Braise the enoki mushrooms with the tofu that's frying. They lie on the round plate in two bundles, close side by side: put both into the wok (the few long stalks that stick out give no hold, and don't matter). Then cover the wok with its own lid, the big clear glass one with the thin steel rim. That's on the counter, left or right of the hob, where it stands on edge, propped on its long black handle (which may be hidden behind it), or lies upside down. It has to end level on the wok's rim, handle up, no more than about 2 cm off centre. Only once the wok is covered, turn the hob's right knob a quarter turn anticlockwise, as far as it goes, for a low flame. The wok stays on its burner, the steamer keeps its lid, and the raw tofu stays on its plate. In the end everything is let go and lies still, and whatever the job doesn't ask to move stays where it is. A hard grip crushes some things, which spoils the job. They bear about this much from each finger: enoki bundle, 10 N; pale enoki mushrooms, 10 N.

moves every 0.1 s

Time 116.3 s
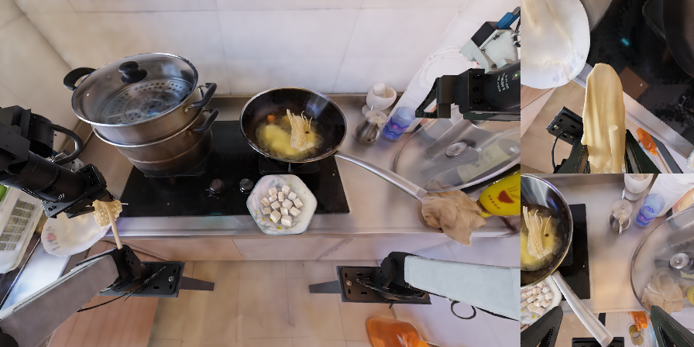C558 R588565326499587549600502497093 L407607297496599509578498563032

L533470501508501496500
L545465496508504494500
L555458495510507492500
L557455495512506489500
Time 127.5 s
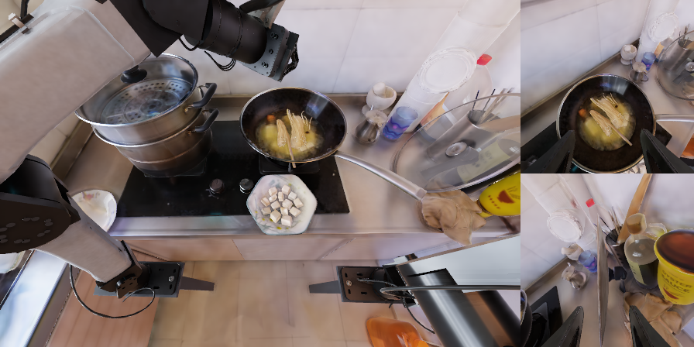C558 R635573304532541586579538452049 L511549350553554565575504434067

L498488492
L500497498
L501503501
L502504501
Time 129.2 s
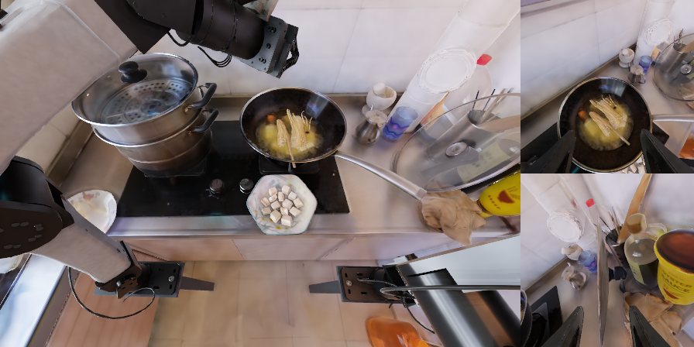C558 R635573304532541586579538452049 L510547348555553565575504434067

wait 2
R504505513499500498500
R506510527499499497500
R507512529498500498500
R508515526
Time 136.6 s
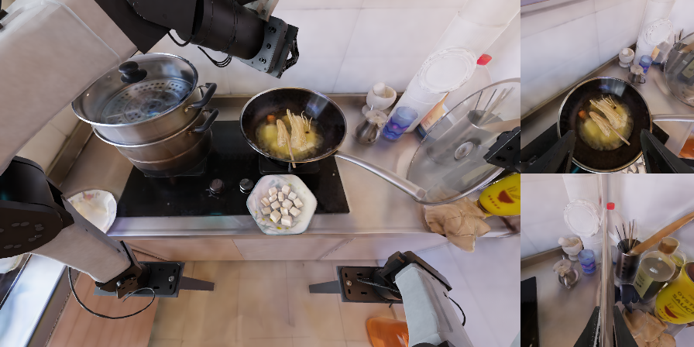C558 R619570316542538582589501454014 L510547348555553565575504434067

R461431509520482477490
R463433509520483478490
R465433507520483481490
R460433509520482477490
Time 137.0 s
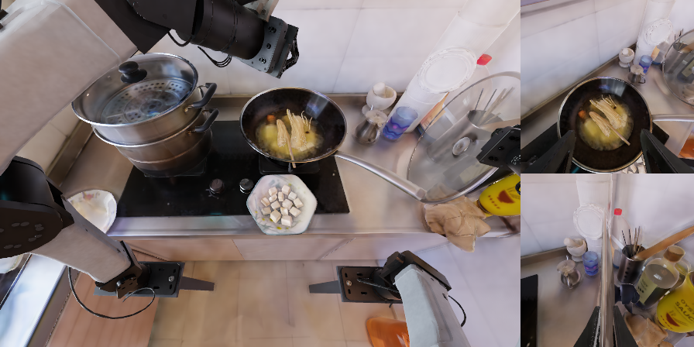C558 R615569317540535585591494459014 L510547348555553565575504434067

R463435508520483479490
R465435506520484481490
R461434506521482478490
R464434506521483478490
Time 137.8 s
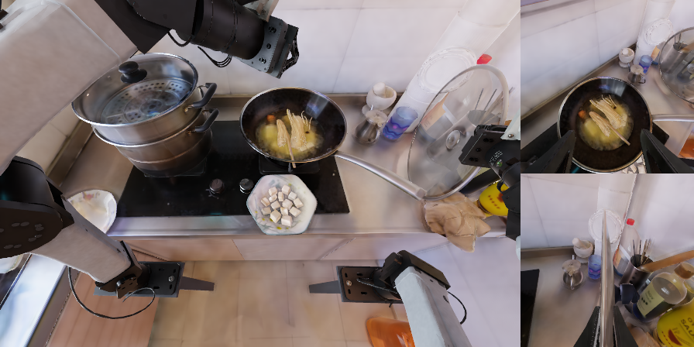C558 R609569321536529589593481469014 L510547348555553565575504434067

R466433502521485482490
R473432498521487485490
R475432498522488486490
R475432498522488487490
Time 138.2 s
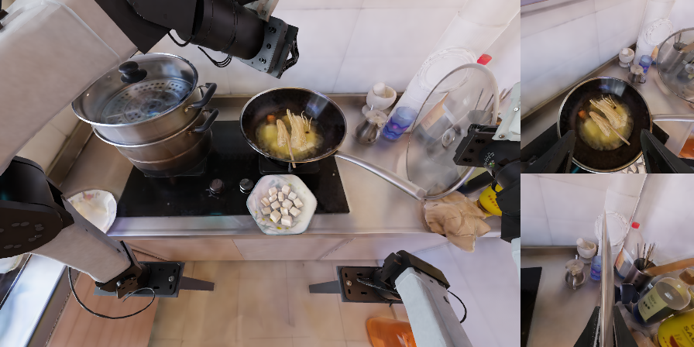C558 R607569322534528590593478472014 L510547348555553565575504434067

R464433502522485480490
R453439507521481474490
R448453511518479471490
R452473511513482472490
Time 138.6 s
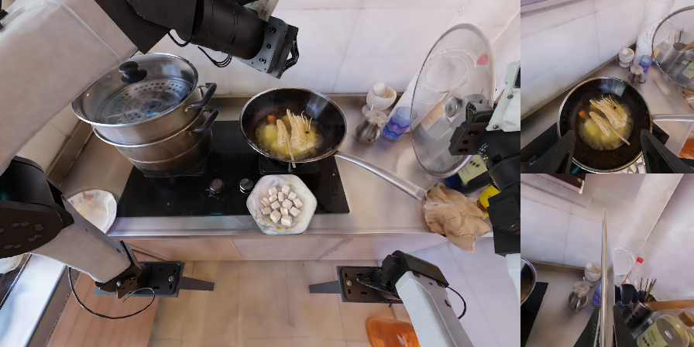C558 R595558325521507597591461483014 L510547348555553565575504434067

R457488512509486473490
R460491511509489472490
R461486509511490471490
R460480508513490470490
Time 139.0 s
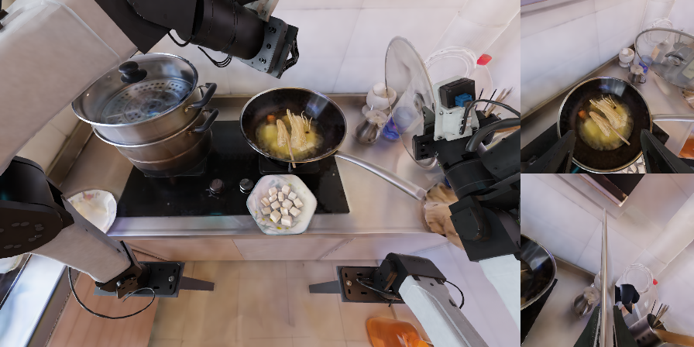C558 R581564330507503600581441496014 L510547348555553565575504434067

R459478508514491470490
R458482507514491470490
R458486507513491471490
R471485503511494478490
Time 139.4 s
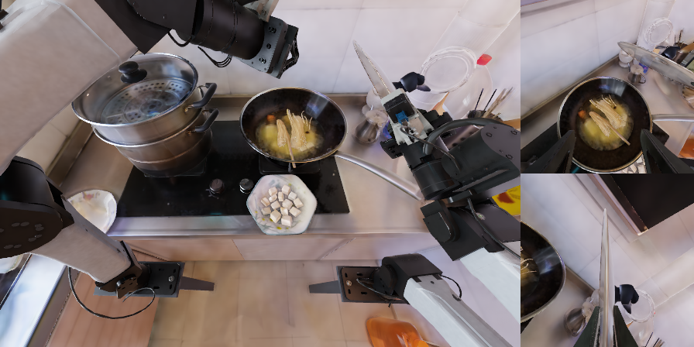C558 R568567334494497600564423501014 L510547348555553565575504434067

R470485502511495478490
R466484502513494477490
R471480501513494481490
R467481500513493479490
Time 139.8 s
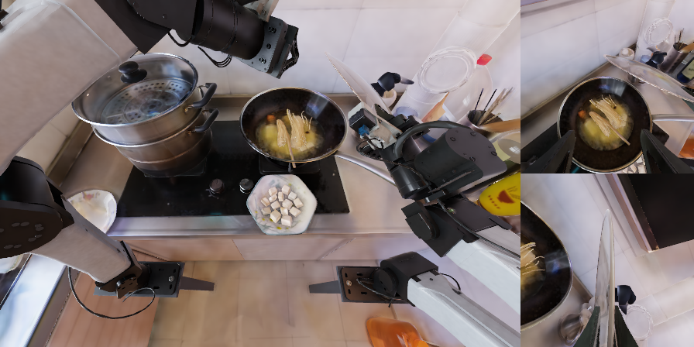C558 R559571336488497599548413503014 L510547348555553565575504434067

R463483500514492478490
R467482499514493481490
R464485498513492480490
R460487498514492479490
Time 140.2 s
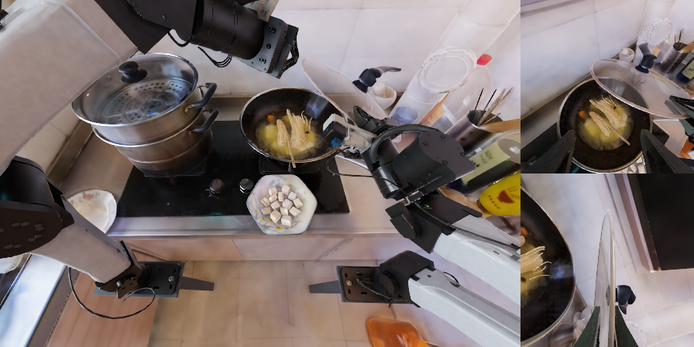C558 R549573337481495598532405502014 L510547348555553565575504434067

R466486498513493481490
R464487497514493480490
R460488497514493479490
R464485497514494481490
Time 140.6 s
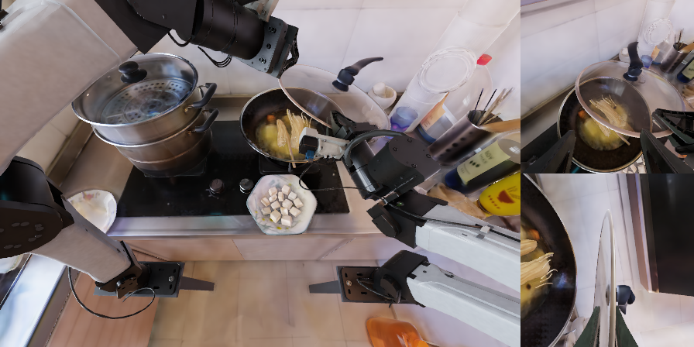C558 R538578337474496596514401500014 L510547348555553565575504434067

R463487496514493480490
R463484496515493482490
R463483497515493483490
R474477497515494488490
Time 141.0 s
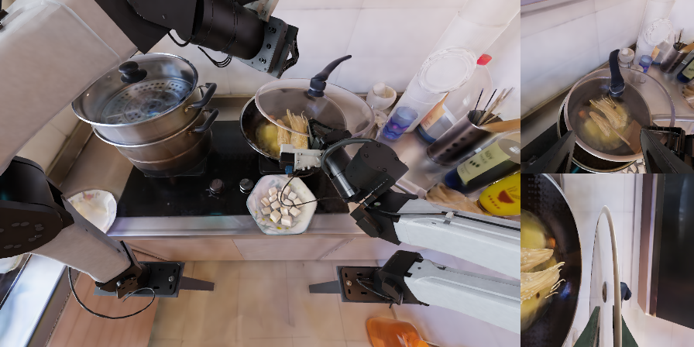C558 R528584337467499594496400498015 L510547348555553565575504434067

R479473498515496491490
R481469498515496493490
R478468497515495493490
R478468497514495494490
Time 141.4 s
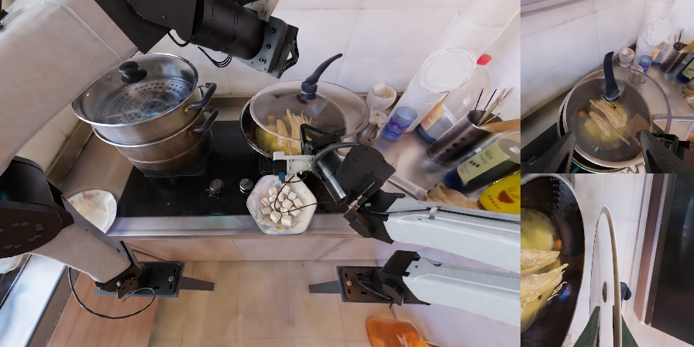C558 R525587337465501594485401496015 L510547348555553565575504434067

R479465498515495497490
R481462499515495498490
R482460499515496499490
R482460500515496499490
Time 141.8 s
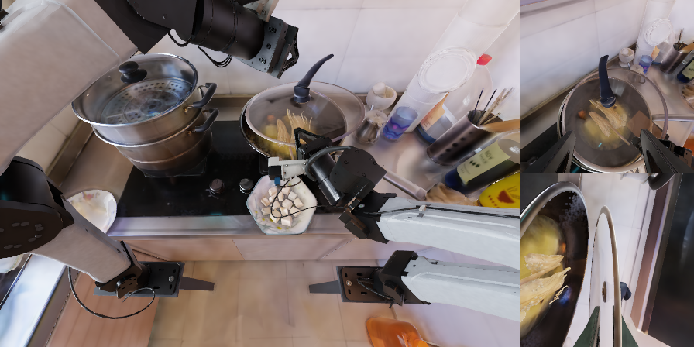C558 R522589336463502593479402494015 L510547348555553565575504434067

R481459500515495500490
R484457500515495501490
R486455500514496502490
R487454500514496504490
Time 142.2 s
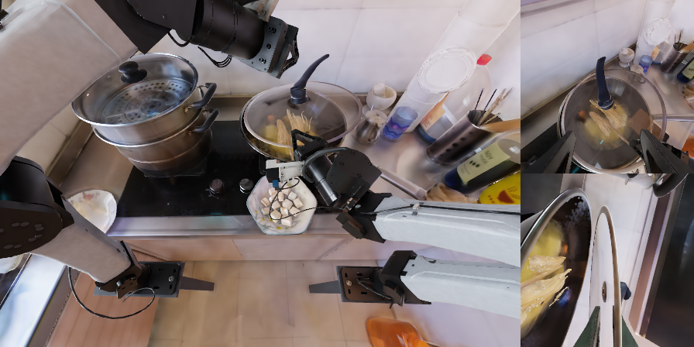C558 R521590336463503593476403494015 L510547348555553565575504434067

R487454500514496504490
R488454500514496504490
R488455500514496504490
R489458500512496504490
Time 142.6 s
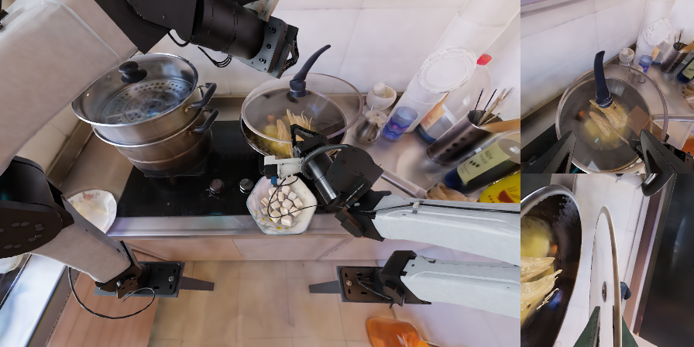C558 R519584337462496593478403487015 L510547348555553565575504434067

R492471499509497503490
R495487498504497501490
R497499497
R498503498
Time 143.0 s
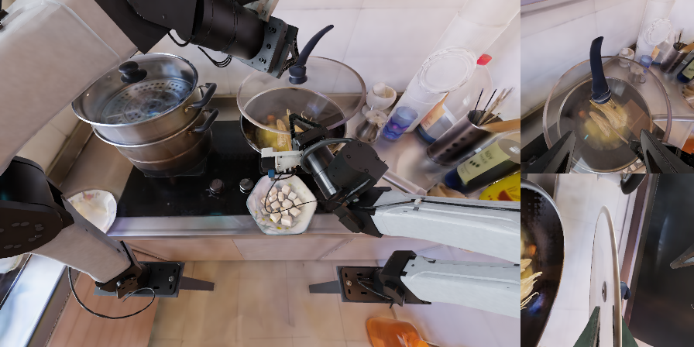C558 R518579337461490592479404481015 L510547348555553565575504434067

R499501498
hold
hold
hold
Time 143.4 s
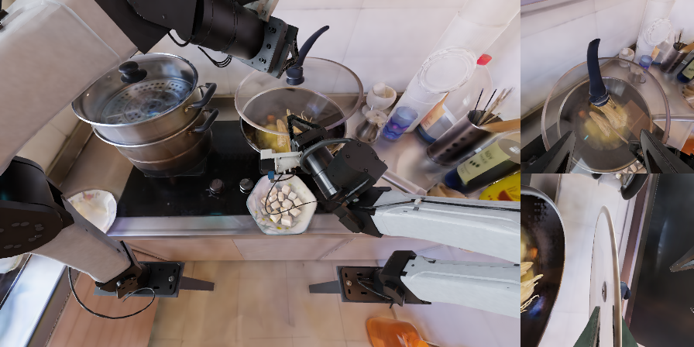C558 R517579337459491591479404481015 L510547348555553565575504434067

R502499500
R503499500
R503499500
R502499500
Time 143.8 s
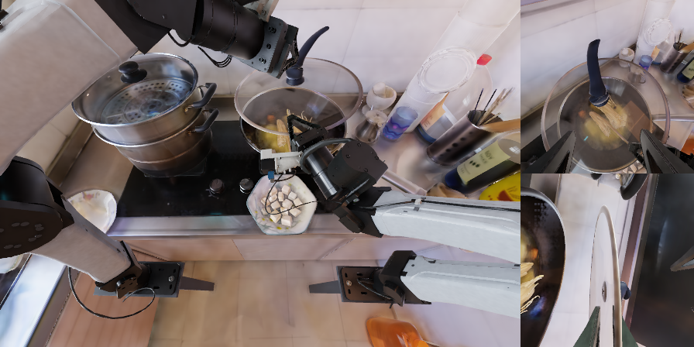C558 R517579337459491591480404481015 L510547348555553565575504434067

R502500500
hold
hold
L504512509499498498500
L507523518498496496500
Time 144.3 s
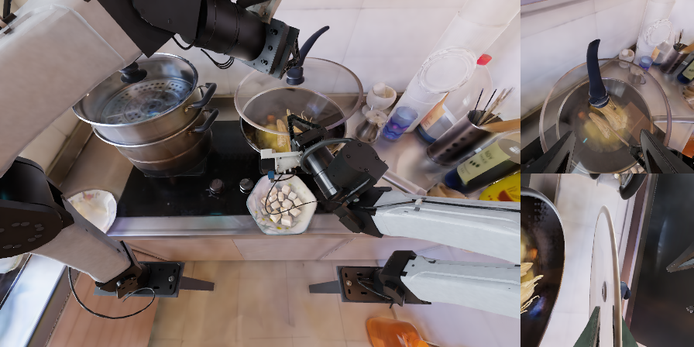C558 R517579337459491591480404481014 L512549350555552565575504434067

L508531521496495495500
L507532525496494495500
L508534529495494495500
L509535529495494496500
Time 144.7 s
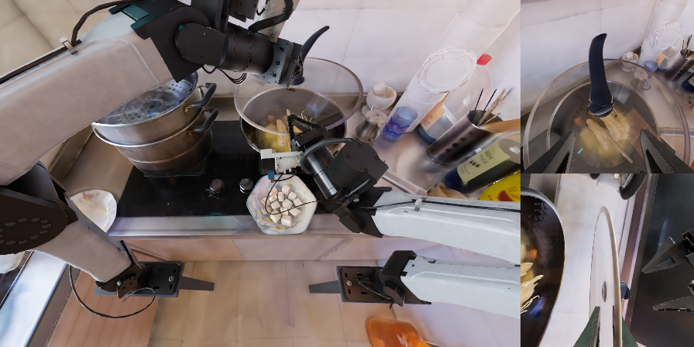C558 R517579337459491591480404481014 L515557357555550567578499438067

L512534528495496497500
L514528525496497498500
L513522522497498498500
L509512516498499498500
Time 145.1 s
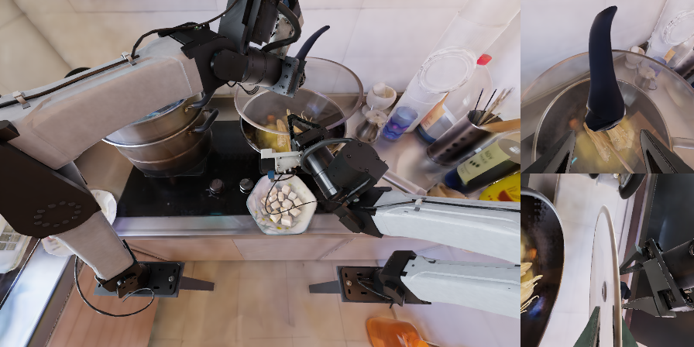C558 R517579337459490591480404481014 L519568363553553566580497440067

L508503515500499497500
L508496515501499496500
L509495516501499496500
L508496515501499497500
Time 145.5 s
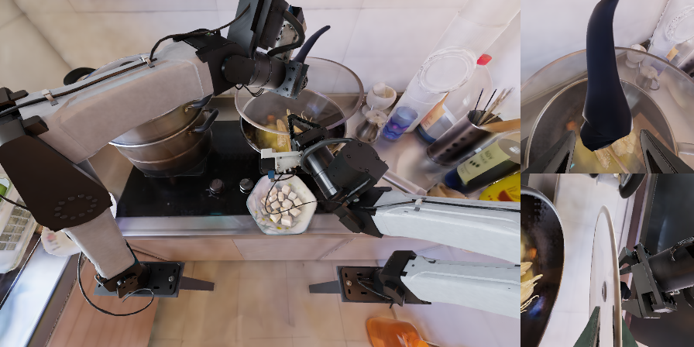C558 R517579337460490591480404481014 L521571365552554566580497440067

L507496514501499497500
L507495514501499496500
L506495514501499496500
L506495514501499496500
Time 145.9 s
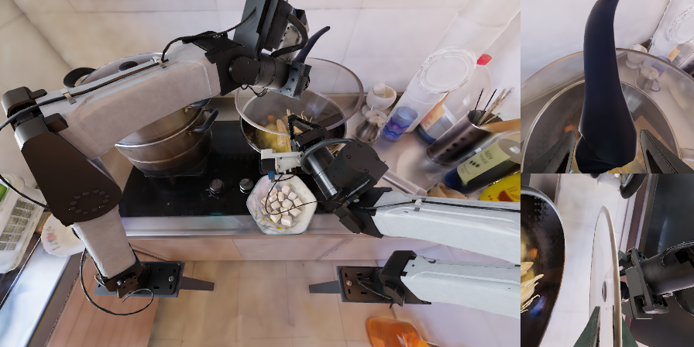C558 R517579337460491591480404481014 L523572367552554566580496440067

L505494512501499497500
L504493510501499497500
L502494508501499497500
L501494507501499497500
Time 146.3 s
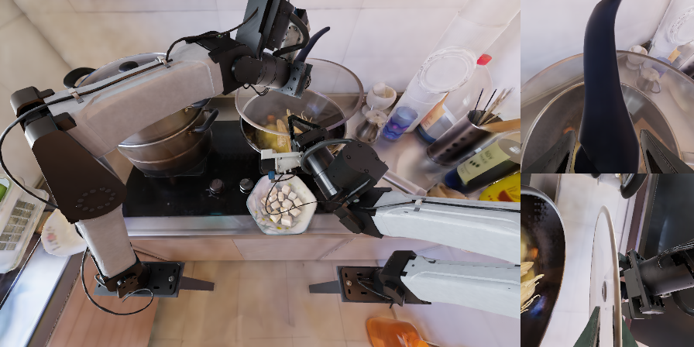C558 R517579337460491591480404481014 L524572368553553566580496440067

L501494507
L501494507
L501495506
L501496504
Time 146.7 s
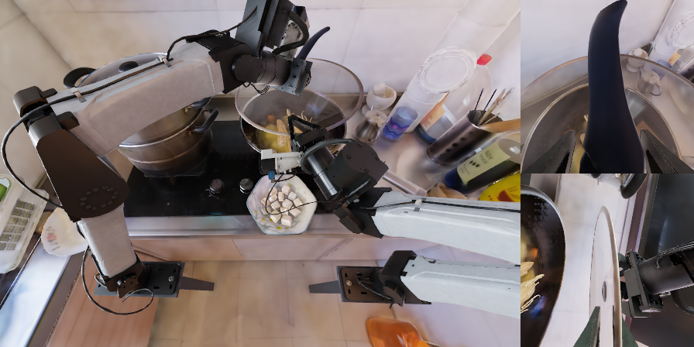C558 R517579337460491591480404481014 L524571370553552567580495441067

L501497502
L501498501
hold
hold
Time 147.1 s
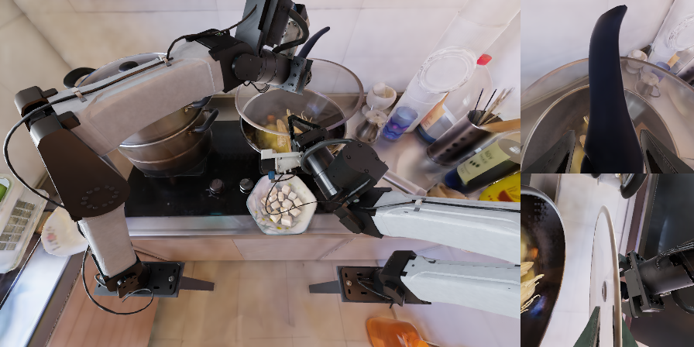C558 R517579337460491591480404481014 L524571370553551567580494441067

hold
L500500500500500500460
L500500500500500500460
L500500500500500500460
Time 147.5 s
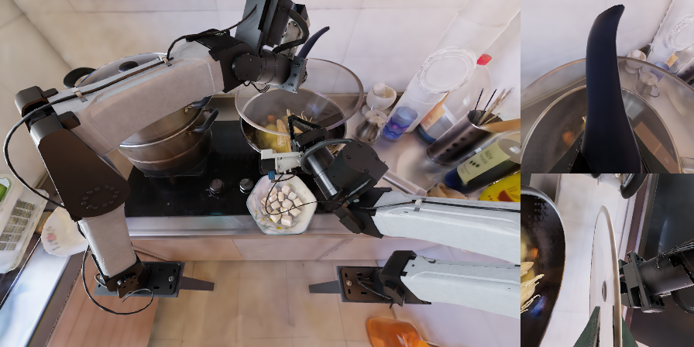C558 R517579337460491591480404481014 L524571370554551567580494440040

L499500501500500501460
L499500501500500501460
L499500501500499501460
hold
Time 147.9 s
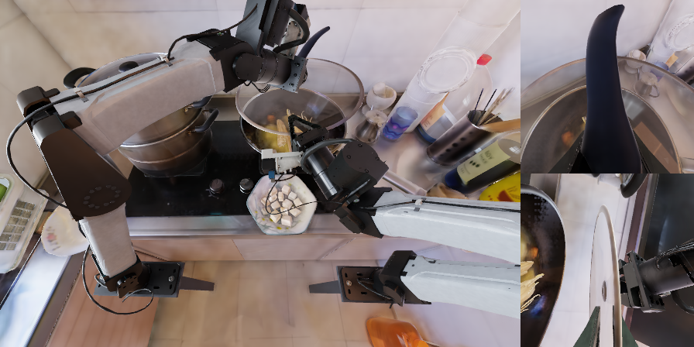C558 R517579337460491591480404481014 L525571370554552566580494440040

hold
hold
hold
R500501499500500500540
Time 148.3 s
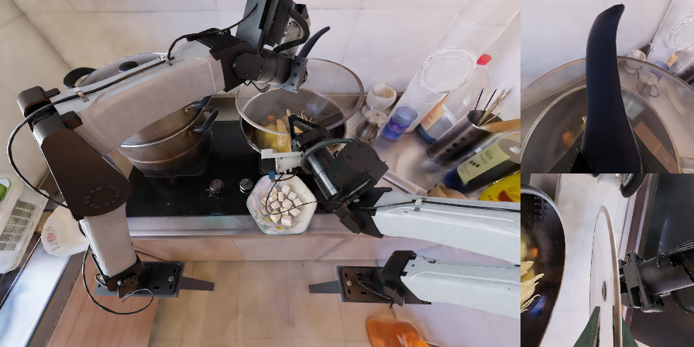C558 R517578337459489591480404480021 L525571370554552566580494440040

R500502499500500500540
R501510501497501499533 L500498499
R501528508491503497508 L500484498505501498490
R506535496489503496500 L500469496507502495490
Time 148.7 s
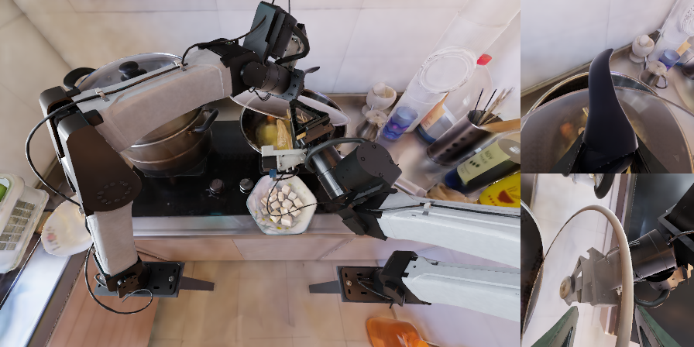C558 R517570334457479588483406470060 L524580371550558564581494442040

R512534483488503497500 L500467496507502495490
R515536478488503497500 L498471494506502496490
R517539474487503497500 L497473494505501497490
R517544474486504495500 L496476495505501497490
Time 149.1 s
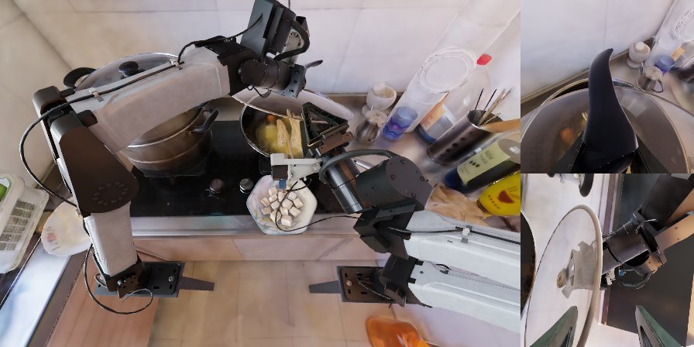C558 R522565323457474587487407466061 L525576371552555565580495440040

R515550478484504494500 L497482497503500498490
R523546486483509492500 L498488498
R532541492482513491500 L499491499
R539525502484517492500 L499492499
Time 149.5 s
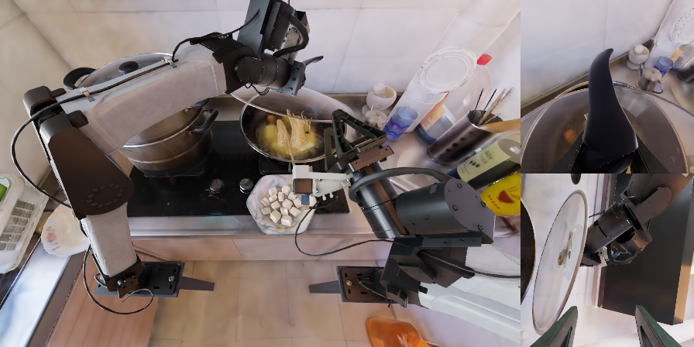C558 R533560314463474589487406468061 L524574371552554566580496440040

R539511512485519493500 L500493499
R536498521485520494500 L500493499
R535493524486519494500 L500493499
R518509522486513495500 L500494500
